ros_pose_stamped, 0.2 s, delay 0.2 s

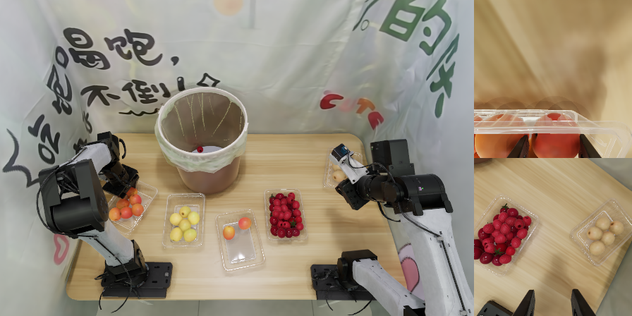R 189 -267 244, 47 18 -86, 56 -82 14, 34. L 263 389 35, -1 -1 -100, 91 -41 -1, 44. Camera -152 21 898, 54 0 -84, 1 -100 1
right_pose: {position: {x: 0.1887, y: -0.2671, z: 0.2443}, orientation: {x: -0.917, y: -0.301, z: -0.262, w: 0.011}}
right_gripper: {position: 0.0339}
left_pose: {position: {x: 0.2629, y: 0.3891, z: 0.0352}, orientation: {x: 0.839, y: 0.544, z: -0.009, w: 0.002}}
left_gripper: {position: 0.0441}

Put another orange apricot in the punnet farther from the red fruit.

right_pose: {position: {x: 0.1887, y: -0.2672, z: 0.2445}, orientation: {x: -0.917, y: -0.300, z: -0.262, w: 0.011}}
right_gripper: {position: 0.0344}
left_pose: {position: {x: 0.2431, y: 0.3748, z: 0.0970}, orientation: {x: 0.890, y: 0.457, z: -0.006, w: 0.003}}
left_gripper: {position: 0.0431}
